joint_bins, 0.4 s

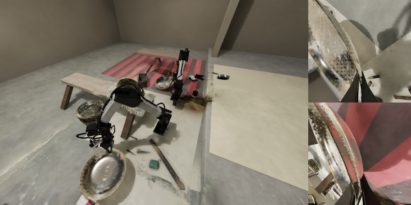R joints -80 134 87 -56 -27 -24, 136 -544 99, 41 28 -87, -75 -44 -50, 12. L joints 41 132 84 -39 -32 8, 256 543 107, -31 43 -85, 47 -70 -53, 4. Camera -138 670 833, 31 -66 -69, -91 -42 0

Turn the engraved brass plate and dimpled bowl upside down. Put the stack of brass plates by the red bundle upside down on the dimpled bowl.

128 127 127 129 128 128 0 128 128 127 129 129 129 0
